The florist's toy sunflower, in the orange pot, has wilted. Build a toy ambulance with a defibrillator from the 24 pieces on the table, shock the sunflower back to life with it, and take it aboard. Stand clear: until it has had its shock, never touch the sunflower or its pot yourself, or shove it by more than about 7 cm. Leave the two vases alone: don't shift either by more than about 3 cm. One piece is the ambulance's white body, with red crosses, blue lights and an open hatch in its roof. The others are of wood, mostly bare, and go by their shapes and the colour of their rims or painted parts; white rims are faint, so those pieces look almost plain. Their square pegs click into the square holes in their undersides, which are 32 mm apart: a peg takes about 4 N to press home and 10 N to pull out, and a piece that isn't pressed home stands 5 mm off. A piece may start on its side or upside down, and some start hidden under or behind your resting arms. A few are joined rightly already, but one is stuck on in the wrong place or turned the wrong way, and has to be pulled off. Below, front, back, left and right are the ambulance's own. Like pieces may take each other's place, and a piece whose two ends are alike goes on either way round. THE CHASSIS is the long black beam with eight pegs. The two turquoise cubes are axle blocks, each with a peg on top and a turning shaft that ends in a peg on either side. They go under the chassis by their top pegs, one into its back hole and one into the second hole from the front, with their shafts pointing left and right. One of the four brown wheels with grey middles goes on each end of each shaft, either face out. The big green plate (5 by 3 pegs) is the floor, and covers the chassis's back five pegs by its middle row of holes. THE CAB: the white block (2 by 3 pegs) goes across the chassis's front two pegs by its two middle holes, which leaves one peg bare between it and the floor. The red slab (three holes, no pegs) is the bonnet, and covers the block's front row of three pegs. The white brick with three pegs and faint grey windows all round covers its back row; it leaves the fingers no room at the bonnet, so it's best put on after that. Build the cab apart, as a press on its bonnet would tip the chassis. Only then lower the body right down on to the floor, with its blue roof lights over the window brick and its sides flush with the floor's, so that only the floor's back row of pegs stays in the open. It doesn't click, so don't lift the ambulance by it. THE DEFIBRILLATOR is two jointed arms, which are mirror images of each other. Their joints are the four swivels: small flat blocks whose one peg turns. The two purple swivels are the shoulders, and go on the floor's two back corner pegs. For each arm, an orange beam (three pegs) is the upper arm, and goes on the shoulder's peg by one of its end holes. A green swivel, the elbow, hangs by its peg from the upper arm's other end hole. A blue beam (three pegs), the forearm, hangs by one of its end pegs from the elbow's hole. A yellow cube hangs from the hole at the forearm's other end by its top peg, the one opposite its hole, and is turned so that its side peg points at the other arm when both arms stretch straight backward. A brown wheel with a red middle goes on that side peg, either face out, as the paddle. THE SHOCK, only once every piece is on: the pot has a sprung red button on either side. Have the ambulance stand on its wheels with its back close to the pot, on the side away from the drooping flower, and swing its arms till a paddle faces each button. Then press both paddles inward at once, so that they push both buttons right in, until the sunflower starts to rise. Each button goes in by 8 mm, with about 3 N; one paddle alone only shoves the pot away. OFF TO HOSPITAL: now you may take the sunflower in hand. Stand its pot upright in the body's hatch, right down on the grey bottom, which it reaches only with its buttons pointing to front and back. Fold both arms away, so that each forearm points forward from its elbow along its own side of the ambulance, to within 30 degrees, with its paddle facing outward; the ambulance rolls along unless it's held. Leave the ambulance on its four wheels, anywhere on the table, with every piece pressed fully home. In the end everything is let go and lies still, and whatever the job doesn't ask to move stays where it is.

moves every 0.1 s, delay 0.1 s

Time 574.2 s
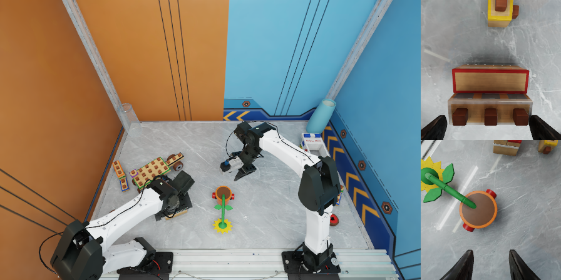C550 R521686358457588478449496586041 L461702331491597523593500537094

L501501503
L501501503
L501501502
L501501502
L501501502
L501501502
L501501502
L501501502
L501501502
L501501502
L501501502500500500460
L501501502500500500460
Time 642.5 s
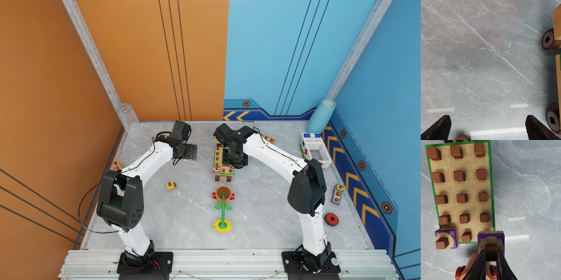C550 R524687373502597525600500490013 L470687389504586550600500492085

hold
hold
hold
hold
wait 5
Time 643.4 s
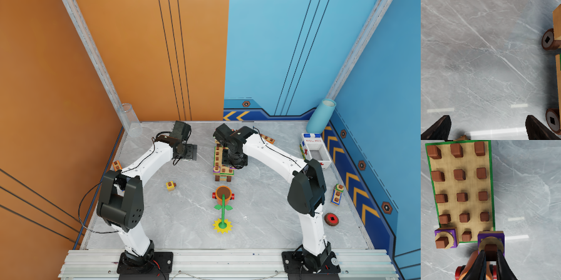C550 R524687372503597525600500491013 L470687389504586550600500492085

hold
hold
hold
hold
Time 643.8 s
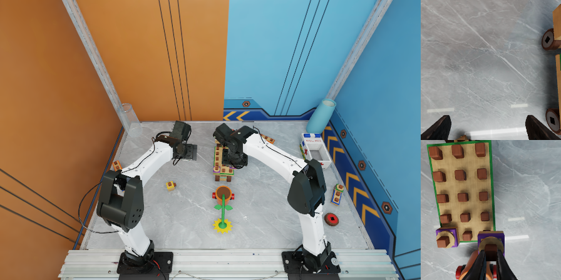C550 R524687372503597525600500491013 L470687389504586550600500492085

R498504500499499500490
R497506499
R495509499498498501490
R496509499
R495510499498497501490
R494512498498497502490
R493513497498497502490
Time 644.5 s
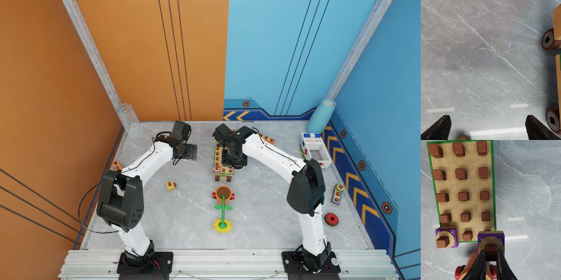C550 R523687373502597525600500492013 L470687389504586550600500492085

R494513497498498502490
R495511497497498502490
R496509497498498502490
R497509497498499502490
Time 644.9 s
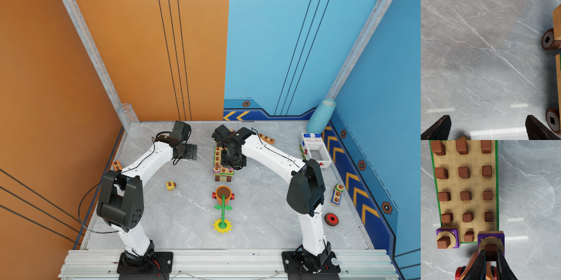C550 R523688372502597525600500493013 L470687389504586550600500492085

R497509497
R497508497
R497507498
R497507497
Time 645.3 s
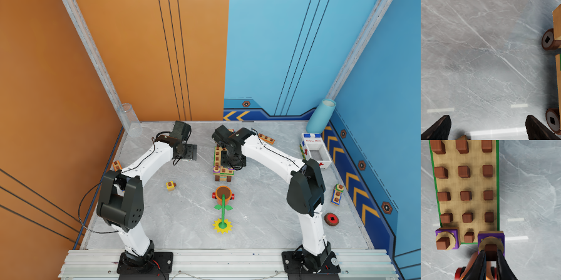C550 R523689372501597525600500494013 L470687389504586550600500492085

R497507497
R497507497
R498507497
R498507497
R498507497
R498507497
R498507497497499501490
R498505497
R498503499
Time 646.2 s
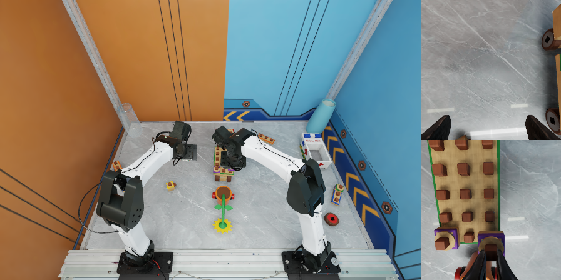C550 R522690372501597524600501494013 L470687389504586550600500492085

R499503499
R499503500
R499503500
R499503500
R499503500
R499502500
hold
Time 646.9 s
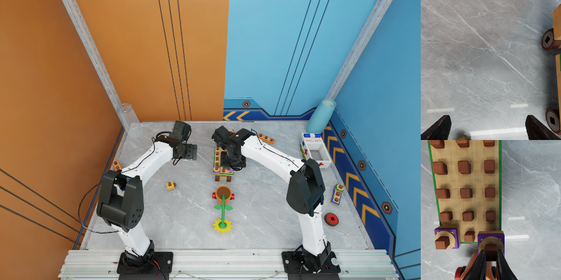C550 R522690372501597523600501494013 L470687389504586550600500492085

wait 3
R500502500
R500504500
R500507501499500499490
R500509500
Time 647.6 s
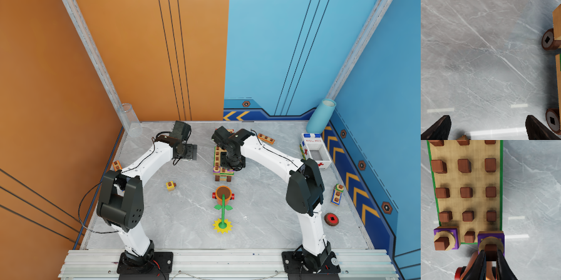C550 R522691372500597523600501495013 L470687389504586550600500492085

R501511499498500498490
R501510498
R502509498498500499490
R502510497497500498490
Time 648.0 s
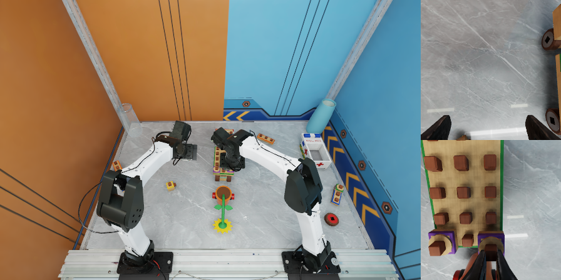C550 R522693372502598521600500495013 L470687389504586550600500492085

R502508497
R502507497
R502509496
R503512495497500498490
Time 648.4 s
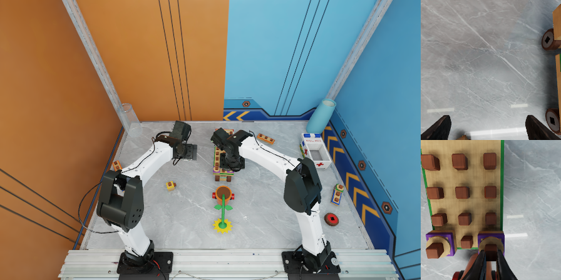C550 R522694372502598521600499495013 L470687389504586550600500492085

R504518492495500497490
R506522489493500496490
R507527487491500495490
R509530484489500494490
R509529485490500494490
R509529486490500494490
R506521490493500496490
R504514494496500497490
R502507498498500499490
R501501501501500500490
hold
R501502499
R501502499
R501502499
R501502499
R501502499
R501502499
R501502499
R501502499
R502507496495501500490
R503513494491501499490
R505518491489501498490
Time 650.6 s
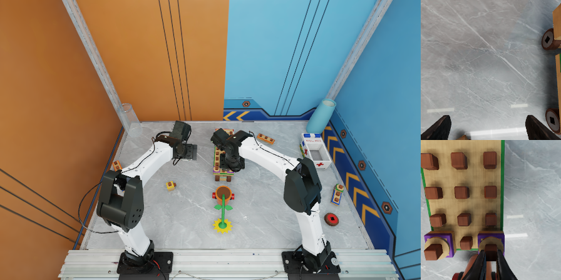C550 R522694372502598521600499495013 L470687389504586550600500492085

R505524488488500497490
R507529484486500496490
R508535481485500495490
R508535479487500494490
R509535477489500494490
R509535478489500493490
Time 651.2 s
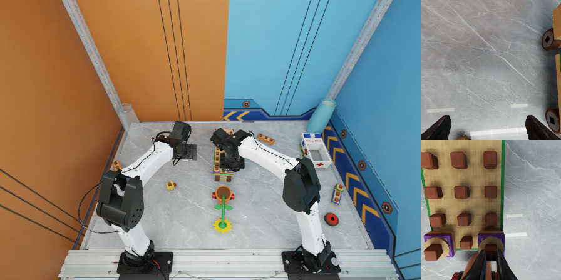C550 R522694372502598520600499495013 L470687389504586550600500492085

R509535481489501491490
R508533483487501490490
R506532485485501489490
R507532487482501492490
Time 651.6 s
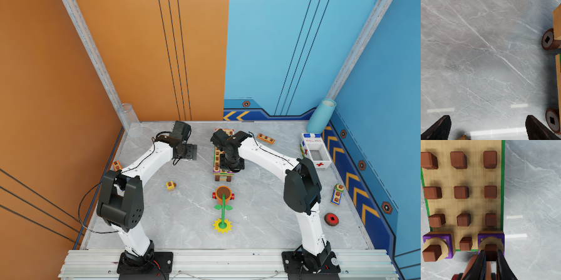C550 R522695372503598521600498495013 L470687389504586550600500492085

R507531488480501495490
R509532484481501497490
R509532478482500498490
R510532474482499498490
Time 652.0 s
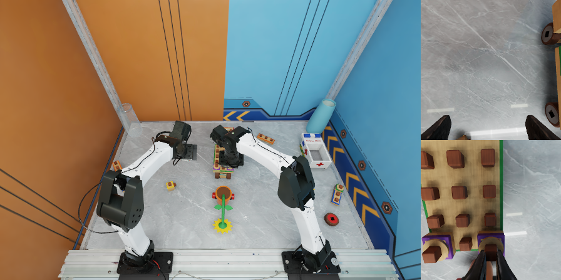C550 R522695375503598518600498492012 L470687389504586550600500492085

R511532473483499498490
R512533470485499498490
R514533467487499498490
R513533466487499495490
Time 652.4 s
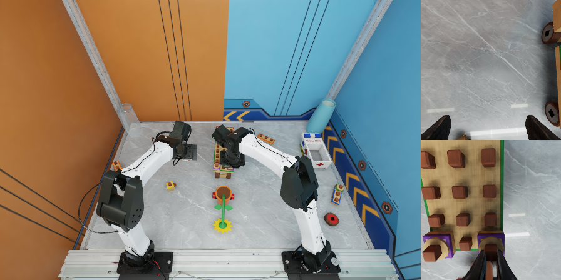C550 R522695375500598520600502493012 L470687389504586550600500492085

R512533467487499493490
R510532473485499490490
R508531476484500489490
R506522482487500491490
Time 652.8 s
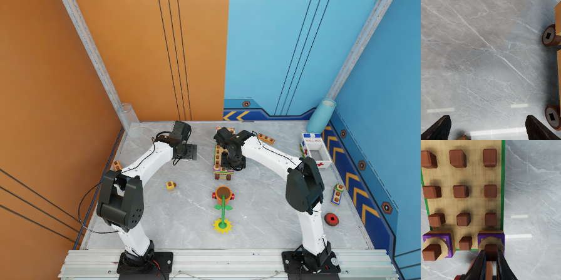C550 R522695373499598520600503494013 L470687389504586550600500492085

R504514487491500494490
R502506489494500497490
R500499493497500499490
R500499493
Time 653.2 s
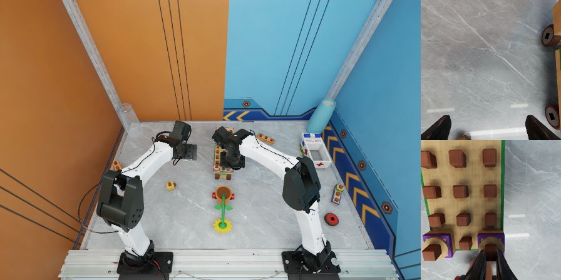C550 R522695374500598520600501494013 L470687389504586550600500492085

R500500493497500499490
R500500493
R500500493497500499490
R500500493
R500500494
R500500494
R500500496
R501500498
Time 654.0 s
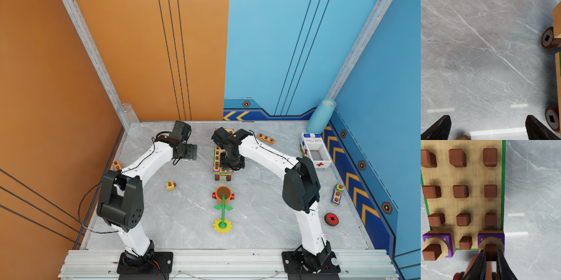C550 R522695373501598518600500495013 L470687389504586550600500492085

R501500498
hold
hold
R501500498
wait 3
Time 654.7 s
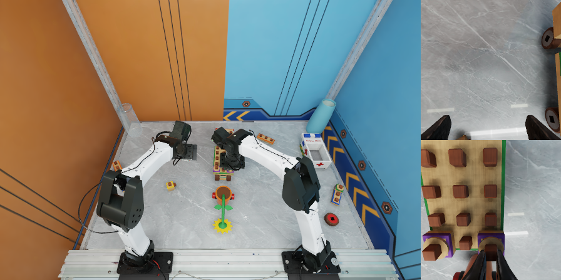C550 R522695372501598518600500495013 L470687389504586550600500492085

hold
hold
hold
hold
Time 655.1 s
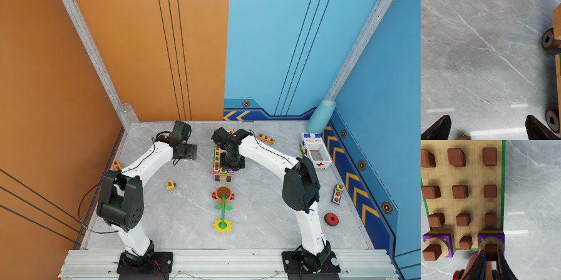C550 R522695372501599517600500495013 L470687389504586550600500492085

R500500501500501500517
R500500501500500500517
R500500501501500500515
R499498503
R498498504
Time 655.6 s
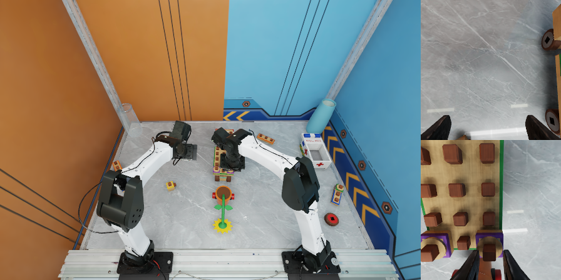C550 R522695371501599515600500494028 L470687389504586550600500492085

R498499504
R498488502
R498478500
R498472499
R498472498
R500482497
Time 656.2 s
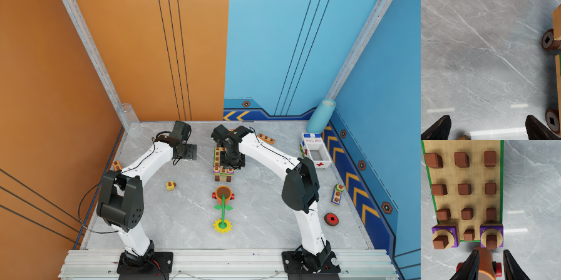C550 R521689371501599516600500494028 L470687389504586550600500492085

R501489498
R501493500
R499494502
R498493503
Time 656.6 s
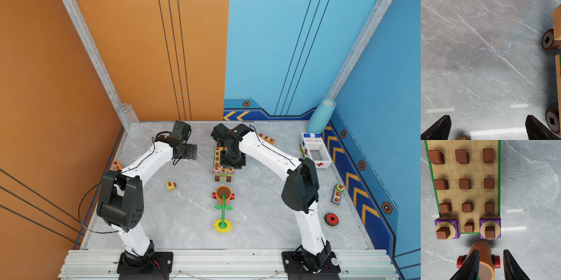C550 R522688369502599514600499494028 L470687389504586550600500492085

R498493504503499502500
R497493504503499502500
R497493505503499502500
R497493505503499502500
R498494505503499502500
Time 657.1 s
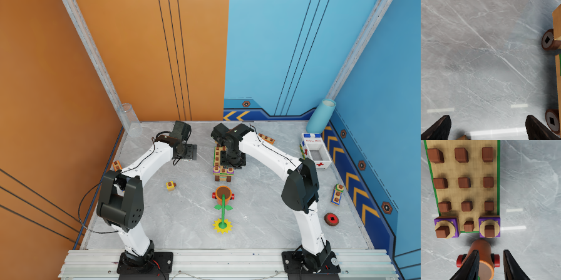C550 R522688369502599514600499494028 L470687389504586550600500492085

R498495504503499501500
R498496504503499501500
R498496505503499501500
R498496505503499501500
R498496505503499501500
R498496505503499501500
R498496505503499501500
R498496505503499501500
R498496505503499501500
R499496504503500501500
R499497504
R499497503
R500497503
R500497503
R500497503
R512498506
R525498510501500501500
R538499512
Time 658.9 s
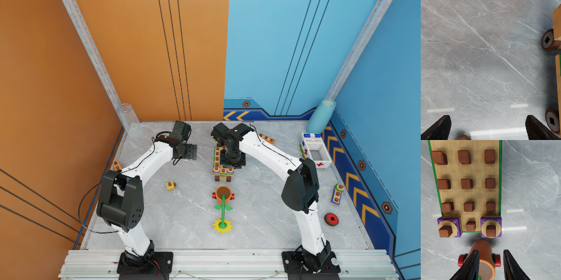C550 R523689369502599514600499495029 L470687389504586550600500492085

R547494515501500501500
R547489515502499503500
R528487509503497503500
R527490507502496503500
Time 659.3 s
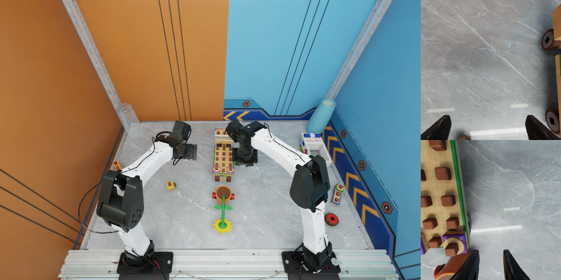C550 R537689374504599512600497492029 L470687389504586550600500492085

R530493508501497503500
R539495508500497502500
R533494508
R533493508501498502500
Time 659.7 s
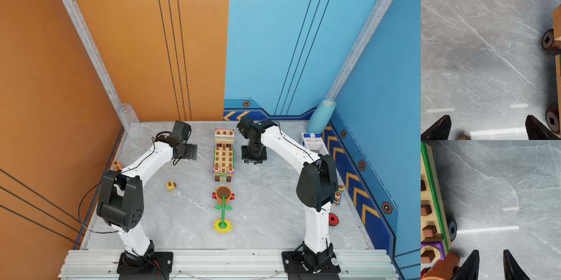C550 R547690377503599511600498493029 L470687389504586550600500492085

R533493507501497503500
R538494507501497502500
R531493505501498502500
R533493507502498502500
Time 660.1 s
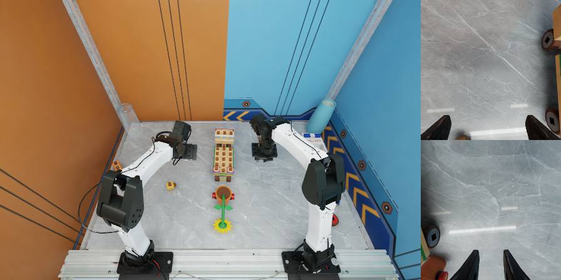C550 R560690381503600509600498492029 L470687389504586550600500492085

R534493507502497502500
R539494508501497502500
R530493505501497502500
R531494506501497502500
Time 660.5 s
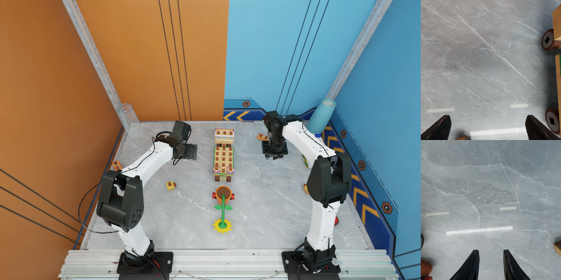C550 R572690384503600509600498492029 L470687389504586550600500492085

R532494507501497502500
R537495509500497502500
R529495508501497502500
R531499508499497501500
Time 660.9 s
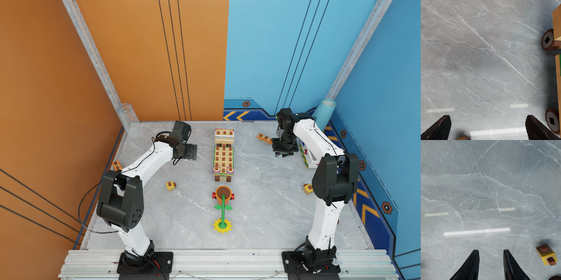C550 R583688387502599511600499493029 L470687389504586550600500492085

R532504507497497501500
R537505509497497501500
R529505505497498502500
R532504504497498501500
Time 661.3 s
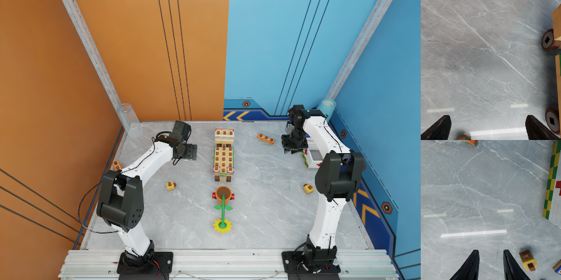C550 R594689391503599510600498493029 L470687389504586550600500492085

R532503505497497502500
R536504508497497502500
R527505504497497502500
R531505502496498502500
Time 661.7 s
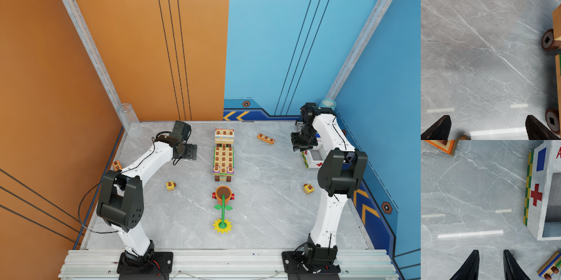C550 R605689394503599510600498494029 L470687389504586550600500492085

R531504503496497502500
R534504507496497502500
R526505503496497502500
R523510498494498503500
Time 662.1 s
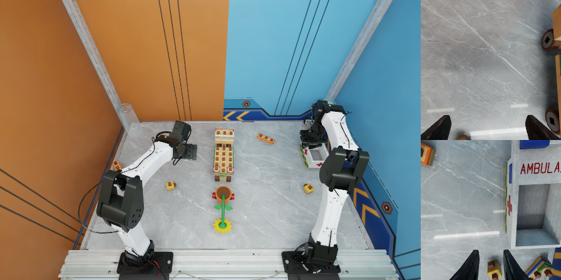C550 R614689398503599510600497495029 L470687389504586550600500492085

R517512495493498503500
R516512497494498503500
R512513497494498503500
R509511496495498503500
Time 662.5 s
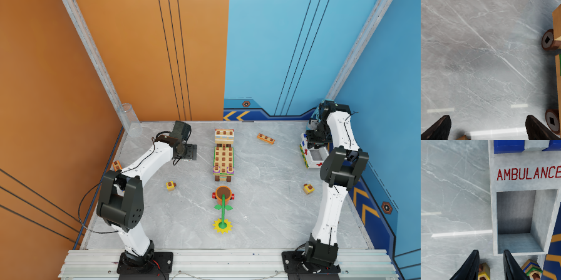C550 R621692399503600506600497496029 L470687389504586550600500492085

R507507495496499503500
R504508494496500503500
R501509494496500503500
R500512495495500503500
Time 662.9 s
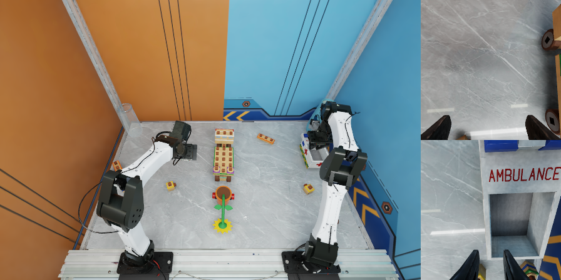C550 R623693399503600504600498496029 L470687389504586550600500492085

R500514495495500503500
R500515495495500503500
R499511494496500503500
R499508494497500503500
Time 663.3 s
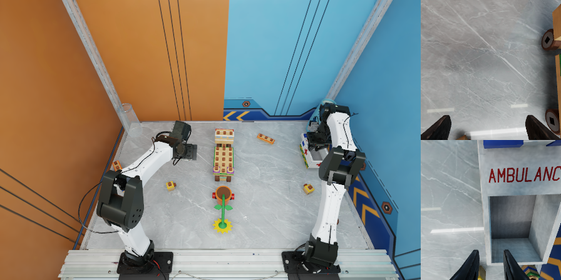C550 R624696399502600502600498497029 L470687389504586550600500492085

R500507494497500503500
R499507494497500503500
R499507494497500503500
R500507494497500503500
R499507494497500503500
R500507494497501503500
R499507494497501503500
R499507494497501503500
R500507494497501503500
R499507494497501503500
R499507494497501503500
R499507494497501503500
R499507494497501503500
R499507494497501503500
R500507495497501503500
R500505496498500502500
